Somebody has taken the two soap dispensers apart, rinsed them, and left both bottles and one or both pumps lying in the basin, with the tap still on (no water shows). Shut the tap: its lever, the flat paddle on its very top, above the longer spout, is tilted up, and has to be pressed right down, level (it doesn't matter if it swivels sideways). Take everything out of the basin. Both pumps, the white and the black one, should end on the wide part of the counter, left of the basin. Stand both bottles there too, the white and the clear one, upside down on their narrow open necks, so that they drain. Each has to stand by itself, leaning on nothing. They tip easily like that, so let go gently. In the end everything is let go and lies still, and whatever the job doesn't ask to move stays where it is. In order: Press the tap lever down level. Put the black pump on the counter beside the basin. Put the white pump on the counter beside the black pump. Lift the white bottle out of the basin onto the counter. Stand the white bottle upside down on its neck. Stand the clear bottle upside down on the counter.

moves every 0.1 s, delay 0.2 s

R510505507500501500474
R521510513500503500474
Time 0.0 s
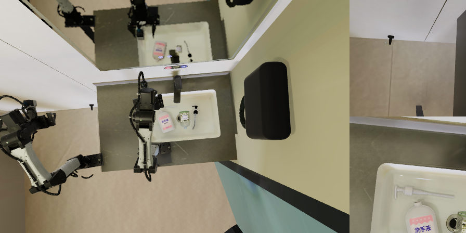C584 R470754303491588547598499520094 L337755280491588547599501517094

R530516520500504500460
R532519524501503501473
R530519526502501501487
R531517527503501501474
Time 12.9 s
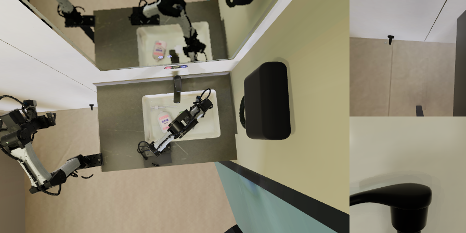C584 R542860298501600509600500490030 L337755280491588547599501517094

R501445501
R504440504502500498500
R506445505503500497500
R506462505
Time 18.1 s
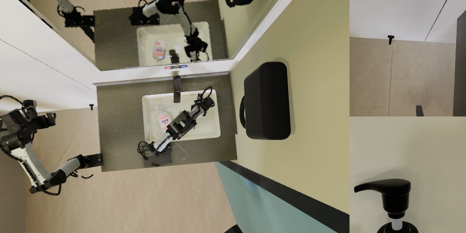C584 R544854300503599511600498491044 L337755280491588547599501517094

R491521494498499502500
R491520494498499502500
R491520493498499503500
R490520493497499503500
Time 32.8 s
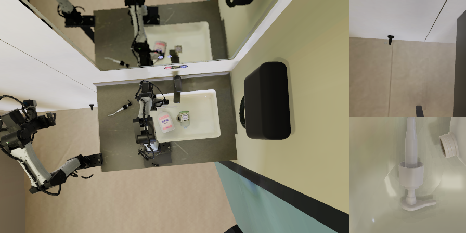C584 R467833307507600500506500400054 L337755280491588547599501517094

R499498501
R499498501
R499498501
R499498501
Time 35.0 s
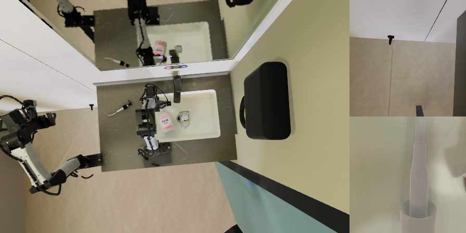C584 R470850308507600504506503400054 L337755280491588547599501517094

R501521495497499500500
R501518494497500500500
R501518494497500500500
R501519493496500500500
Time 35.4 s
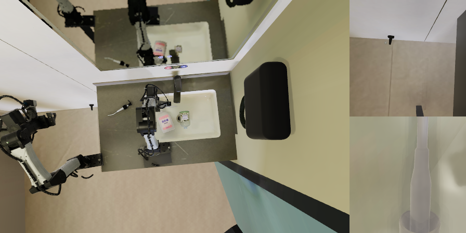C584 R470853308507600504507504400054 L337755280491588547599501517094

R501518493496500500500
R501518493496500500500
R501518494496499500500
R500516493496499500500
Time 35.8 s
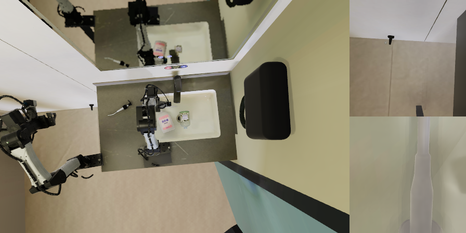C584 R471855309507600504506504400054 L337755280491588547599501517094

R500514493496499500500
R500511494497500500500
R500511494497500500500
R500511493497500500500
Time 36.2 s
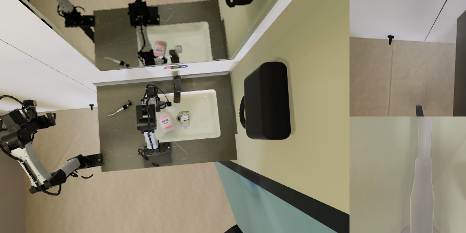C584 R471857309507600504507503400054 L337755280491588547599501517094

R500511492496500500500
R500510493496500500500
R500506495
R500502498
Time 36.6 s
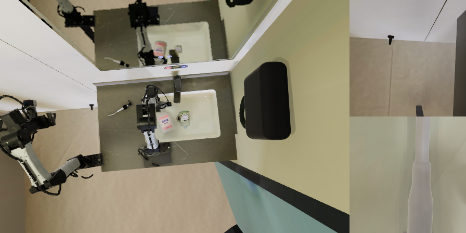C584 R471859308507600502507502400054 L337755280491588547599501517094

hold
R500500500500500500494
R500500500500500500494
R500500500500500500488
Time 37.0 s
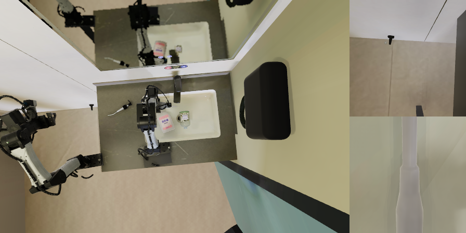C584 R471860307507600501507500400053 L337755280491588547599501517094

R500500500500500500488
R500500500500500500488
R500500500500500500488
R500500500500500500488
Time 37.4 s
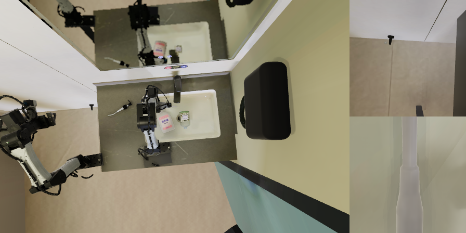C584 R471860307507600501507500400037 L337755280491588547599501517094

R499500500500500500488
R500500500500500500488
R500500500500500500494
R500500500500500500494
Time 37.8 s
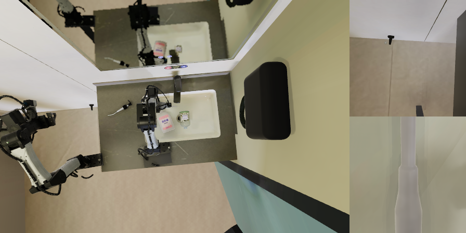C584 R471860307507600501507500400027 L337755280491588547599501517094

R500489500500500500494
R500478500500500500504
R500461500
R500446501
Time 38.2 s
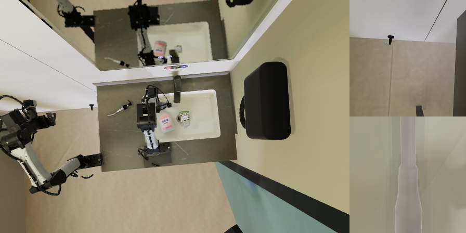C584 R471860307507600500507500400027 L337755280491588547599501517094

R499443503
R500449503
R500467499
R500480496
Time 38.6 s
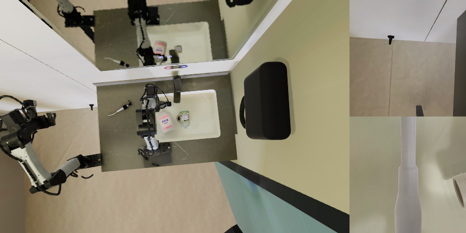C584 R471848307507600502507502400027 L337755280491588547599501517094

R500486497
R500487501
R500487504
R499488506
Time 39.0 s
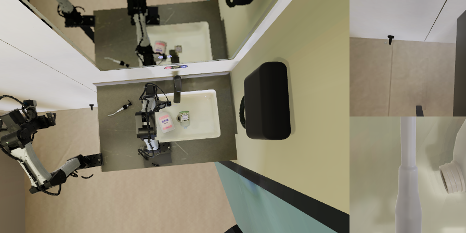C584 R471844306508600499507499400027 L337755280491588547599501517094

R499491506
R500496503
hold
hold
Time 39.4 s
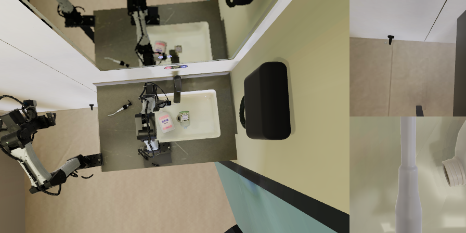C584 R471841307507600501507500400027 L337755280491588547599501517094

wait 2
R496491499501495499500
R493481498501491498500
R489466491501484497500
R486456485500478496500
R485458477499474496500
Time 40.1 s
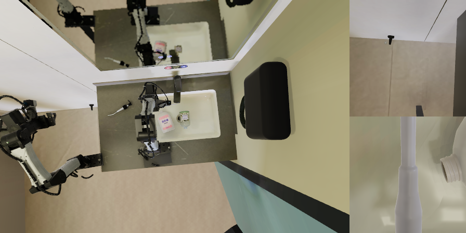C584 R470838306507600502510501401027 L337755280491588547599501517094

R485465470498472495500
R484476464496471495500
R482485458495471495500
R481493453494471495500
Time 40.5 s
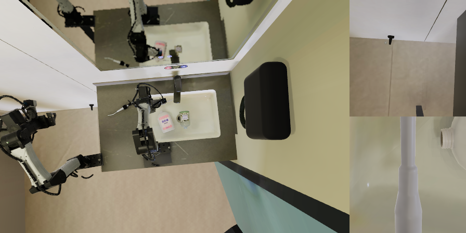C584 R463823302506599509534506406027 L337755280491588547599501517094

R481496453494471495500
R489500467495480495500
R488501468496480496500
R486501466497479496500
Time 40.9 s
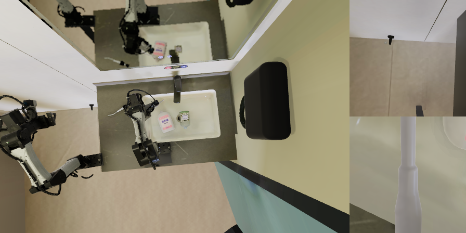C584 R455817291505599509559505420027 L337755280491588547599501517094

R489503470497482496500
R488500470498481496500
R487501468497480496500
R482501460497475496500
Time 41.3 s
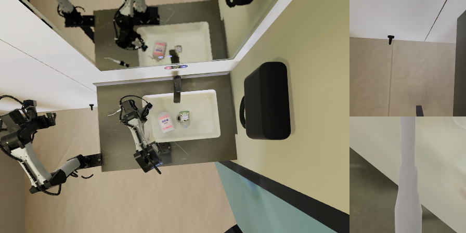C584 R449815283503599510574504433027 L337755280491588547599501517094

R481500459497474497500
R483502460497474497500
R484503461497475497500
R485508462497475497500
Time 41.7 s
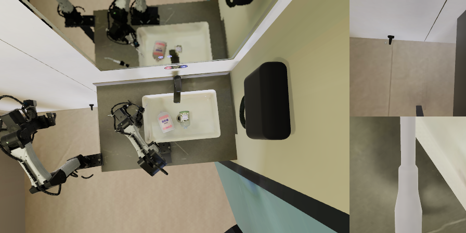C584 R441812273501599511589504454027 L337755280491588547599501517094

R486511464498475497500
R489522470498475497500
R492529476498477497500
R494527486499483499500
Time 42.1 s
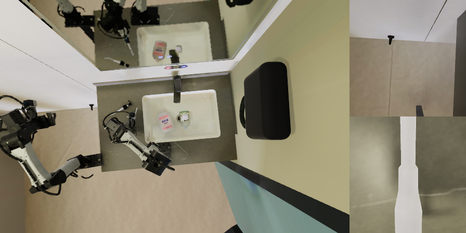C584 R435812262499600510598503480027 L337755280491588547599501517094

R492526494500489501500
R492525499500493502500
R493526499500495501500
R494524499500495501500
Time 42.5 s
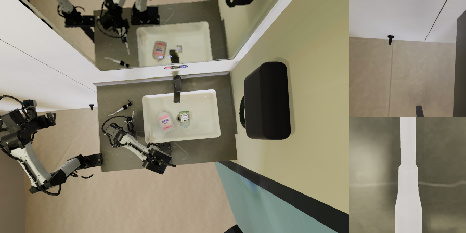C584 R435818257500600508600500495027 L337755280491588547599501517094

R494519499500496501500
R494518499500497501500
R495518499
R497517498
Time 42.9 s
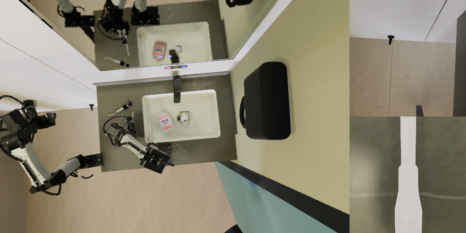C584 R434822257500600509600501498027 L337755280491588547599501517094

R497517498
R497517498
R498516498
R498514497
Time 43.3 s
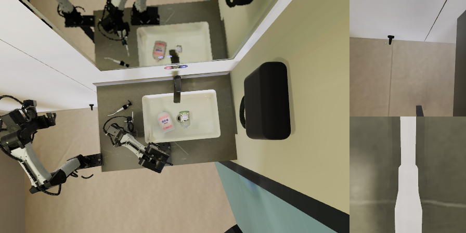C584 R434824257499600509600501498027 L337755280491588547599501517094

R498511497
R499511497
R500511497
R500511497499498499524
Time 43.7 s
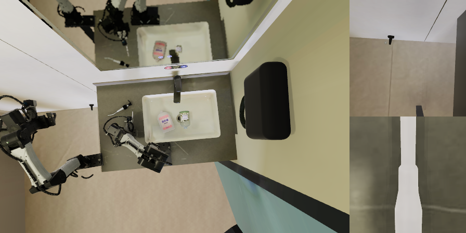C584 R433826257499600509600502498027 L337755280491588547599501517094

R499508497499498500524
R498504498500498501515
R498502499
hold
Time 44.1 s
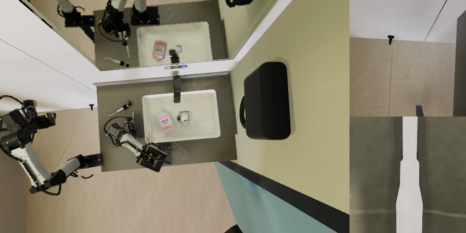C584 R434828257499600508600501499050 L337755280491588547599501517094

hold
hold
hold
hold
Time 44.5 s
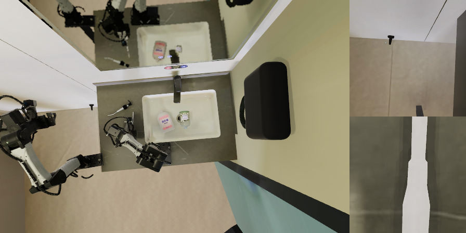C584 R433828257498600509600502500050 L337755280491588547599501517094

hold
R501488500
R501477500
R507465505501498499500
R510455512503495498500
R522466520504493496500
R535482526504492493500
R540493528505491491500
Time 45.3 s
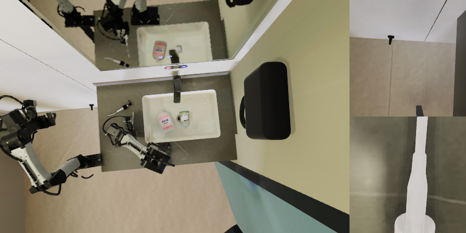C584 R433820258496599510600503504050 L337755280491588547599501517094

R541499529506489491500
R542505528507487491500
R540506527507488491500
R537506531508487493500
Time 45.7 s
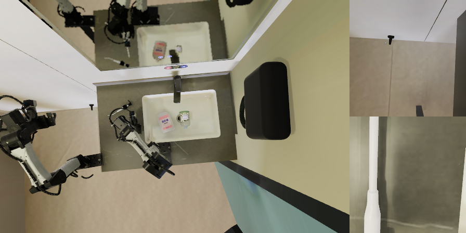C584 R443818266499599512600500508050 L337755280491588547599501517094

R535505535510487494500
R532504534510488494500
R532504535510487494500
R533504536511486494500
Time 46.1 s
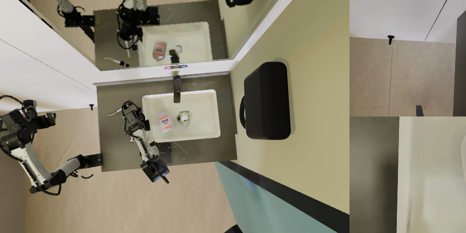C584 R455822273504599514599494516050 L337755280491588547599501517094

R534505535510488493500
R531507532509488493500
R527507530508488494500
R524506528508490495500
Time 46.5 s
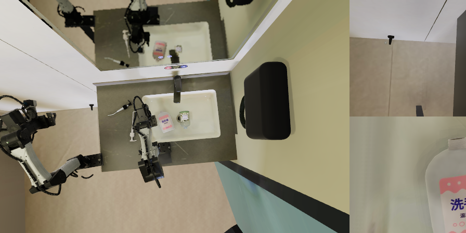C584 R465825281506598521597489524050 L337755280491588547599501517094

R519504525507491496500
R512502521507493497500
R510503518506494498500
R508504515505496499500
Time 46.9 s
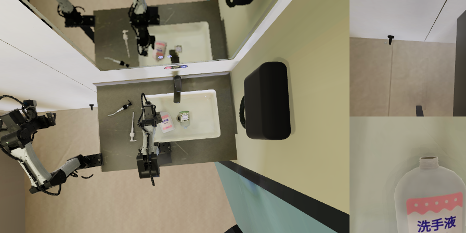C584 R473828286508596525594484531050 L337755280491588547599501517094

R508505514505497499500
R506504513505497500500
R506504513505498500500
R506504514505498500500
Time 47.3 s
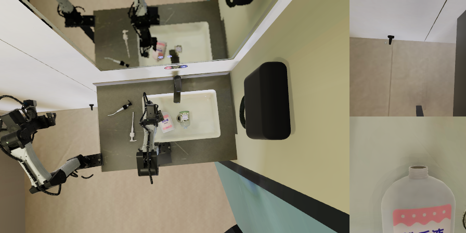C584 R475829289509596528592481535050 L337755280491588547599501517094

R505503513504498500500
R504501511504499500500
R502499510504500501500
R502499508503501501500
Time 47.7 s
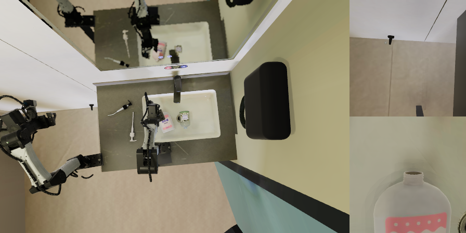C584 R476831290509595529590480538050 L337755280491588547599501517094

R502499507503501501500
R502499506502501501500
R501499505
R501499504
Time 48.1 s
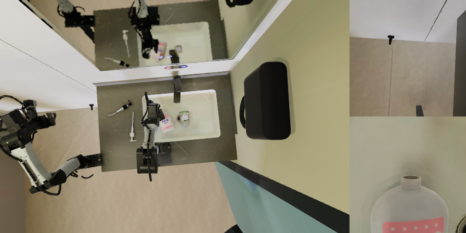C584 R477831291509595531590479538050 L337755280491588547599501517094

R500499503
R500499502
R500499501
hold
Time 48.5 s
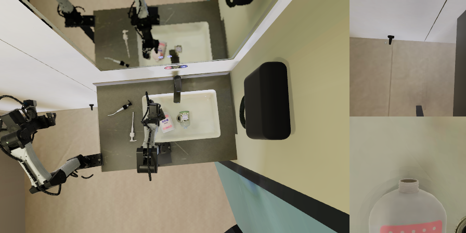C584 R477831292508594532590479537050 L337755280491588547599501517094

hold
R501510505
R501521508
R502532511501501500500
R502535513
R503532516504501500500
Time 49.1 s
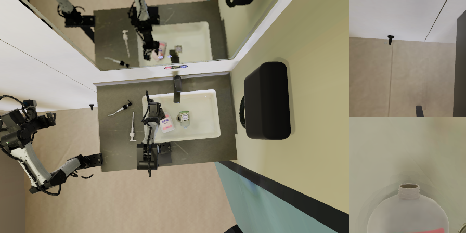C584 R477836293508595530591480538050 L337755280491588547599501517094

R503528520505501500500
R502516517506500500500
R501512514505500500500
R501510513505500500500
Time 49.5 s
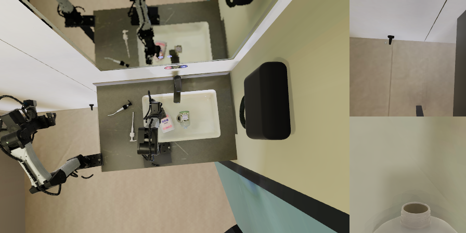C584 R478847295509596528591481537050 L337755280491588547599501517094

R502515509
R502515507
R502510507
R501507508
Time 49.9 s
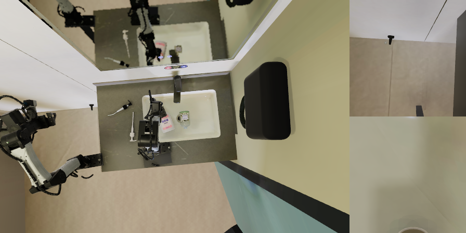C584 R478852298509595530591480536050 L337755280491588547599501517094

R501507507
R501508506
R501505506
R501505507
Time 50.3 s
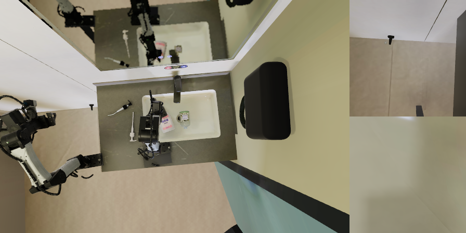C584 R478855299509595531591480536050 L337755280491588547599501517094

R501505508
R501504507
R500501507
R500499508
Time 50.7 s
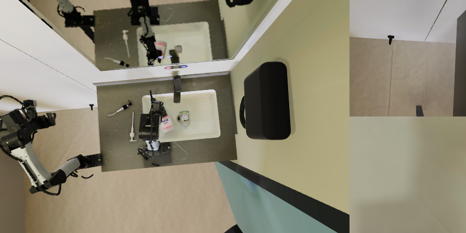C584 R479857299509595531591480536050 L337755280491588547599501517094

R500499508
R500499507
R500499506
R500499505
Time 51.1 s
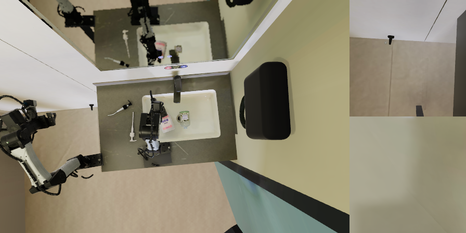C584 R479857300509595532591480536050 L337755280491588547599501517094

R500500502
hold
R500500500500500500460
R500500500500500500460
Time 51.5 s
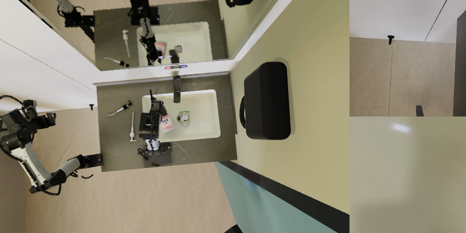C584 R479857301509594532591479536050 L337755280491588547599501517094

R500500500500500500469
R500500500500500500479
R500500500500500500479
R500500500500500500479
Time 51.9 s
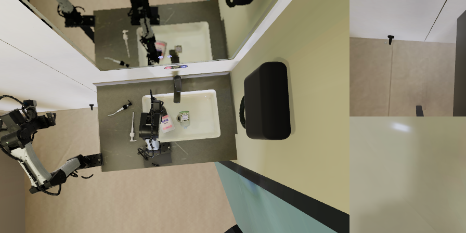C584 R479857301509594532591479536022 L337755280491588547599501517094

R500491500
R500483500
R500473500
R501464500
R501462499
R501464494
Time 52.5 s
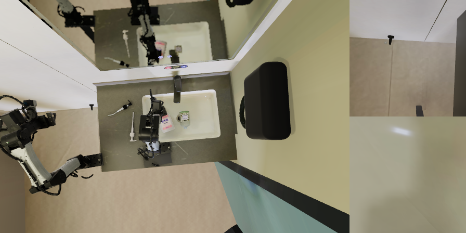C584 R478853302508594533591480536022 L337755280491588547599501517094

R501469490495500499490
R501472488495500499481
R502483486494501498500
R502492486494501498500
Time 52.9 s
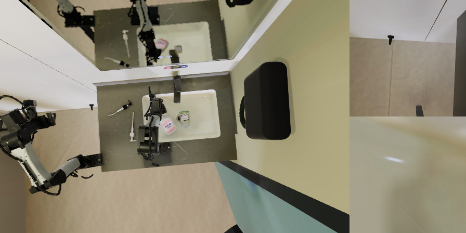C584 R478842304507593537591479536000 L337755280491588547599501517094

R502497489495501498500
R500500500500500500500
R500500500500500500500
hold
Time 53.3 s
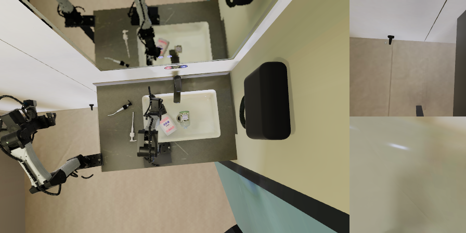C584 R478840302506594533591481537000 L337755280491588547599501517094

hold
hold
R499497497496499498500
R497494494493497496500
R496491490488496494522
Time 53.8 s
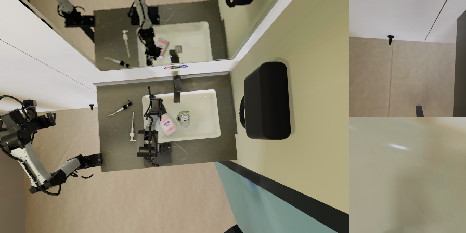C584 R478840302506594533591481537000 L337755280491588547599501517094

R494491483484495493522
R495490477481494491538
R497491472478494490523
R498491468476494489524
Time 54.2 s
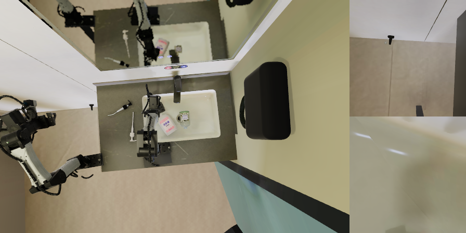C584 R475836304507596529589481542027 L337755280491588547599501517094

R500491466475494488512
R501491466477495488506
R503491468479495489500
R505494472483497491500
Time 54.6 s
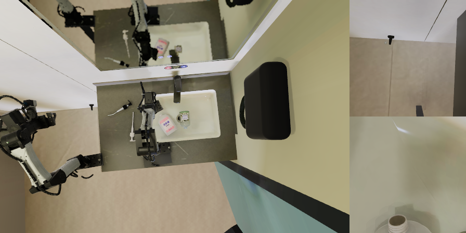C584 R472832301511598514585483550056 L337755280491588547599501517094

R507496477487499492500
R507498481491500493500
R506498484493500494500
R506498486494500495500
